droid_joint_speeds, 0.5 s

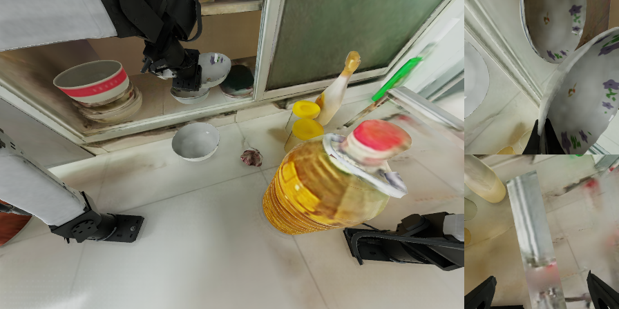R joints -41 90 111 -88 -16 -36, 271 -573 324, 48 -4 -88, -3 -100 3, 92. L joints -38 106 102 -51 -19 -112, 411 151 240, 65 -7 -76, 75 -13 65, 3. Camera -20 6 459, 56 6 -82, 6 -100 -3

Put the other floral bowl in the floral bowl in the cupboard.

[0.00, 0.00, 0.00, 0.00, 0.00, 0.00, 0.00, 0.22, 0.09, 0.06, 0.04, -0.04, -0.02, 1.00]
